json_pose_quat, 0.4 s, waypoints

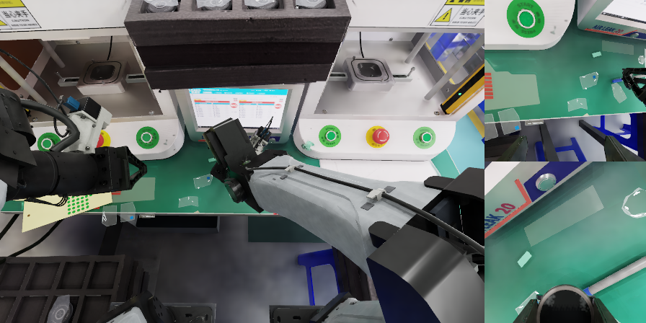R 321 26 51, 52 15 -84, -39 -83 -39, 46. L 250 219 178, 48 -24 -84, 0 -96 28, 66. Camera 55 4 548, 51 0 -86, 1 -100 0
{"right": {"position": [0.321, 0.026, 0.051], "rotation": [0.145, -0.927, 0.249, -0.241], "gripper": 0.046}, "left": {"position": [0.250, 0.219, 0.178], "rotation": [0.135, 0.959, 0.037, 0.245], "gripper": 0.066}}

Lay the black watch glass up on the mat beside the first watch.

{"right": {"position": [0.354, 0.034, 0.041], "rotation": [0.002, -0.936, 0.127, -0.327], "gripper": 0.039}, "left": {"position": [0.238, 0.256, 0.179], "rotation": [0.014, 0.971, 0.005, 0.238]}}
